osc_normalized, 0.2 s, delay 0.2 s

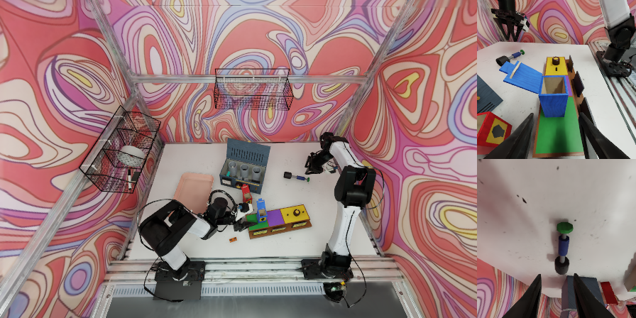R 454 -314 90, 13 30 -95, -97 23 -6, 41. L 197 -3 82, 15 -94 -31, -99 -16 0, 57. Camera -121 64 886, 64 -1 -77, -1 -100 0

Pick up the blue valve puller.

[0.000, 0.001, -0.002, -0.002, 0.001, -0.005, 0.09, 0.000, 0.000, 0.000, 0.000, 0.000, 0.000, -0.26]
